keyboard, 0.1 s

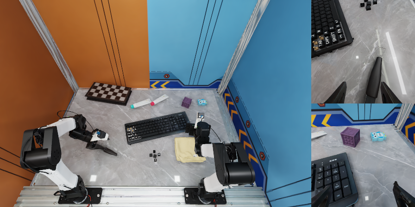R 256 805 503, 12 44 89, 99 -1 -13, 96. L -282 816 374, 73 69 -5, -12 6 -99, 54. Camera 885, 0 77 64, 100 0 0

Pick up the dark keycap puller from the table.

L> d1 f3 e1 x1
